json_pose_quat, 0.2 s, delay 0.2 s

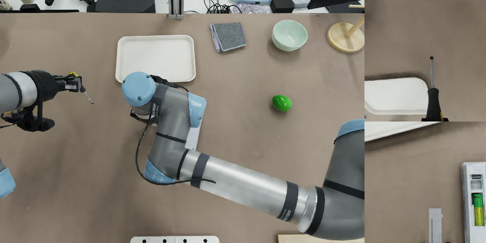R 487 71 17, 11 -3 -99, -21 -98 0, 28. L 546 284 202, 60 -22 -77, 22 97 -11, 24. Camera 190 -15 789, 36 -1 -93, -1 -100 1
{"right": {"position": [0.487, 0.071, 0.017], "rotation": [0.007, 0.993, -0.106, 0.058], "gripper": 0.028}, "left": {"position": [0.546, 0.284, 0.202], "rotation": [0.330, 0.085, 0.936, -0.087], "gripper": 0.024}}

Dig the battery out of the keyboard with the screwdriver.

{"right": {"position": [0.475, 0.028, 0.077], "rotation": [0.006, 0.993, -0.105, 0.058], "gripper": 0.000}, "left": {"rotation": [0.329, 0.084, 0.937, -0.087], "gripper": 0.000}}
